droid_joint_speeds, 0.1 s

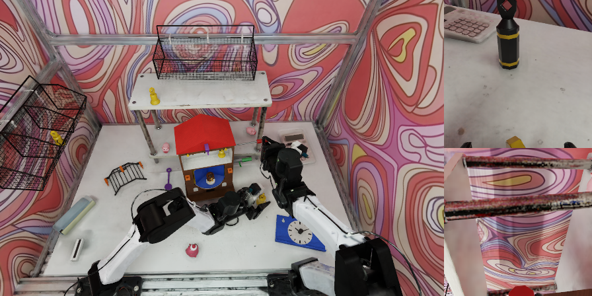R joints 16 70 38 24 4 90, 399 -212 263, 97 18 -13, -13 -3 -99, 14. L joints -61 139 71 55 1 -1, 297 -218 41, 48 -85 -23, -87 -50 1, 56. Camera -123 -58 873, 63 -1 -78, -2 -100 -1

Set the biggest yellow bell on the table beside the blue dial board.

[0.00, 0.00, 0.00, 0.00, 0.00, 0.00, 0.87, 0.01, -0.37, -0.71, 0.26, 0.01, 0.01, 0.34]
